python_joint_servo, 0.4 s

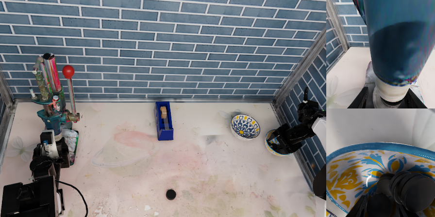R joints -20 142 127 -68 -16 41, 491 -440 38, 19 22 -96, -85 -45 -28, 46. L joints 11 124 48 66 8 1, 514 383 68, 98 5 -18, 5 -100 0, 54. Camera 3 194 888, 61 -19 -77, -12 -98 14
right.servo_j([-0.344, 2.486, 2.214, -1.188, -0.278, 0.717])
right.gripper.move(0.046)
left.servo_j([0.197, 2.165, 0.830, 1.147, 0.146, 0.022])
left.gripper.move(0.054)

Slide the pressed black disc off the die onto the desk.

right.servo_j([-0.335, 2.455, 2.173, -1.176, -0.285, 0.719])
left.servo_j([0.187, 2.165, 0.833, 1.117, 0.144, 0.027])
